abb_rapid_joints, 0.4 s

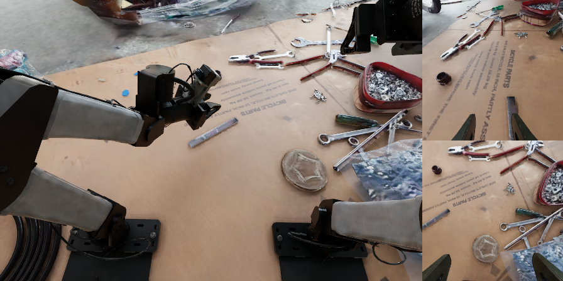R joints -12 76 98 -84 -7 -12, 270 -265 307, 48 2 -88, 3 -100 -1, 92. L joints -23 85 27 31 24 18, 322 16 101, 58 -70 -41, -79 -60 -9, 42. Camera -78 11 549, 53 1 -85, 2 -100 0
T_ROB_R: MoveAbsJ [-11.9,75.7,97.6,-84.2,-7.0,-11.6], vmax, fine, tool0;
T_ROB_R: g_MoveTo 92.2;
T_ROB_L: MoveAbsJ [-23.3,84.8,27.1,30.8,24.4,17.8], vmax, fine, tool0;
T_ROB_L: g_MoveTo 42.0;

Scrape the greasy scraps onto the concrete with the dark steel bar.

T_ROB_L: MoveAbsJ [-18.1,74.6,10.8,37.6,30.3,22.1], vmax, fine, tool0;
T_ROB_L: g_MoveTo 42.5;
